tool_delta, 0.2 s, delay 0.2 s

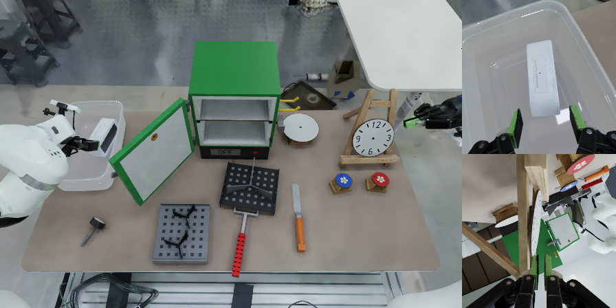R 533 697 574, -94 32 -14, 0 -40 -92, 11. L -473 765 561, 12 79 61, 97 2 -23, 65. Camera 867, -1 83 56, 100 1 0

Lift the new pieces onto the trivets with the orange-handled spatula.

R517555512495511487503 L500500500500500500501
